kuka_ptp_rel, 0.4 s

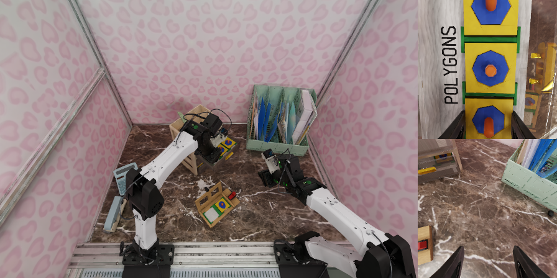R joints 20 63 40 -23 0 -6, 301 -198 153, 67 24 -71, 40 -91 7, 63. L joints -36 110 111 -73 2 7, 343 48 212, 23 -22 -95, -69 -73 0, 52. Camera -117 55 887, 64 1 -77, 0 -100 -1

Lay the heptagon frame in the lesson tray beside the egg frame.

R: GRIP(63.9)
L: PTP_REL {A1 -0.03, A2 -0.81, A3 0.31, A4 -0.16, A5 -0.19, A6 0.05}
L: GRIP(38.3)
